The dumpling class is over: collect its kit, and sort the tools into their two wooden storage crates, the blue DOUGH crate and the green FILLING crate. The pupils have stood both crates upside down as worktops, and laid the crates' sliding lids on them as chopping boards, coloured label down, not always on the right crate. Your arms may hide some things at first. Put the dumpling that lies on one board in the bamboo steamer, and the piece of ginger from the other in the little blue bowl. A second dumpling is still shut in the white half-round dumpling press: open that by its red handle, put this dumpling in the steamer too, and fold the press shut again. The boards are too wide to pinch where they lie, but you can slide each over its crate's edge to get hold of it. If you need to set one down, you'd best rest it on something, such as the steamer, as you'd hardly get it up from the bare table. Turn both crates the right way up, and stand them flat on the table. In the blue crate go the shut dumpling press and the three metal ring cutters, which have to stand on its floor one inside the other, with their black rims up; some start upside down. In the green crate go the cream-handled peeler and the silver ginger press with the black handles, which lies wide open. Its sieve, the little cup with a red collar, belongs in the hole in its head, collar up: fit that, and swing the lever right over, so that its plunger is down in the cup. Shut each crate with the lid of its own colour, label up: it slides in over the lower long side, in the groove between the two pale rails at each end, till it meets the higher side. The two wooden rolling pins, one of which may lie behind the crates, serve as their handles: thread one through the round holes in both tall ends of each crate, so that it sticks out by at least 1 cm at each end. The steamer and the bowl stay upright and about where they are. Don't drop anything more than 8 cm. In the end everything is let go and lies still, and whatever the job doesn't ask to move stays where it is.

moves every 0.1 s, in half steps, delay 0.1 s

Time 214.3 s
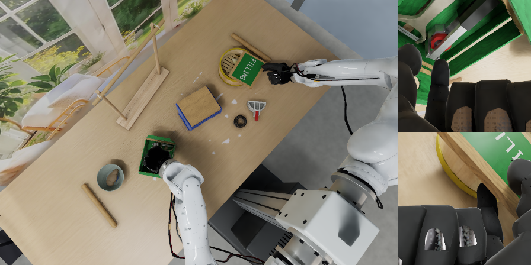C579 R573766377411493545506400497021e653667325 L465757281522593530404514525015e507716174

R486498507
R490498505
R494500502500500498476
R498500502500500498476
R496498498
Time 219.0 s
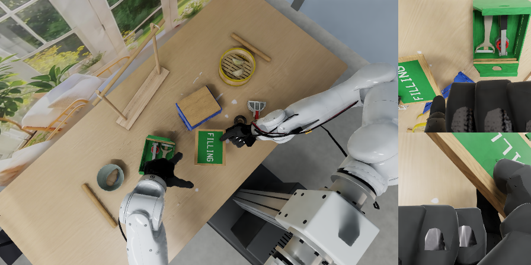C579 R523748292400494495506400505006e639687325 L483717256549582471468548581088e481687161

R464530460502496500498
R457534447502494500498
R474526468
R473534478502500500498 Le494488498
R465546480502502502498 Le494486498
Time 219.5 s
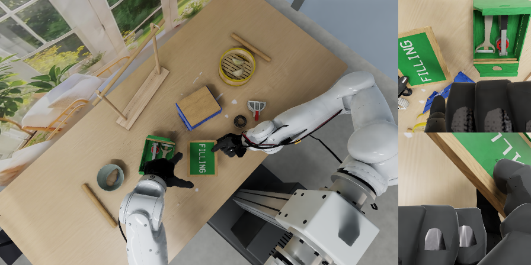C579 R515755284401494492506400502006e630697321 L483717256550582471468548581088e481687160

R466550474500502502498
R475542480502502502498
R481536487
R485532491502502500498
R488528495e491522479
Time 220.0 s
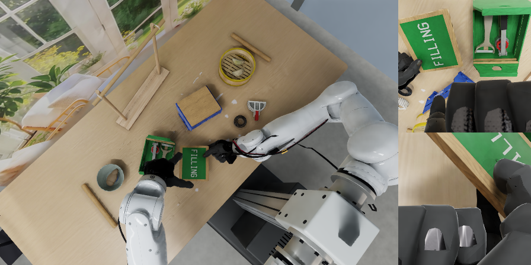C579 R507764280401491494509400500006e623704316 L483717256549582471468548581088e480686160

R492524494500502500498e495518480
R492518497
R492514497500502502498
R492514497
R494518496
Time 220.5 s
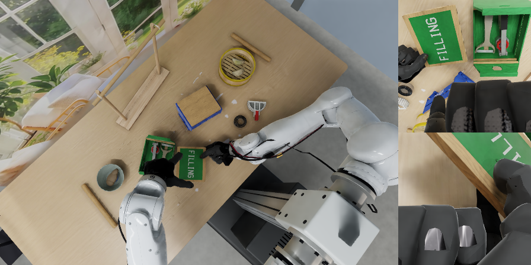C579 R505768279401490495510401500006e621707314 L483717256549582471468548581088e480686160

R494516496500502500498
R496510496
R500506496
R502504498
R502504498
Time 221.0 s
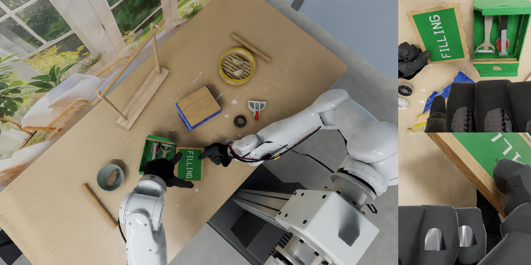C579 R504770279401490496510401500006e620708312 L483717256549582471468548581088e480686160

R502504498
R502504498
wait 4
R498502504500500502498
R497504510500500506498
R487502509
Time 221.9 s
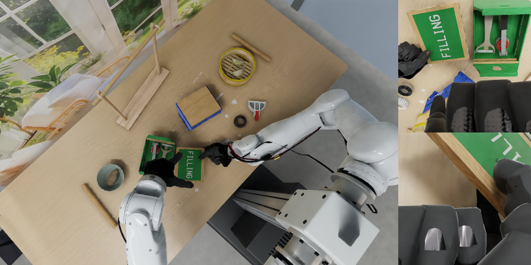C579 R504770279401487496513401500006e619709312 L483717256549582471468548581088e480685160

R479502509
R472498506
R469498510
R482500507501500490498
R492498505499500482498
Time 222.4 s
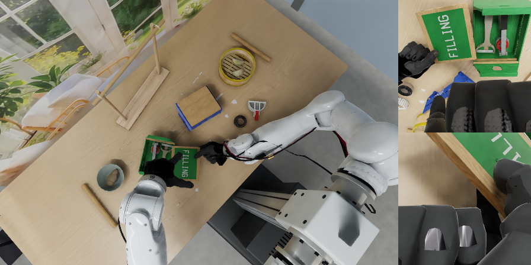C579 R499771280400491496509400500006e616709312 L483717256549582471468548581088e480685160

R496492508499500490498
R497492514
R501496516
R501496518
R497496510500504502498
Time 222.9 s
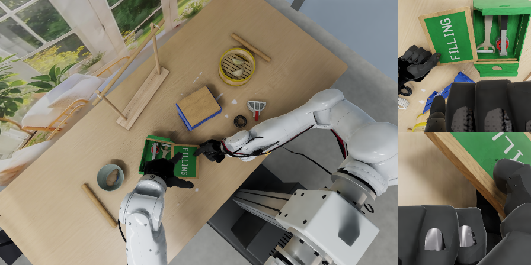C579 R499771283400496496504400501006e614709312 L483717256549582471468548581088e480685160

R494498504500508502498
R492498496500510500498
R492498496500512500498
R492498496500512502498
R492498496500510502498
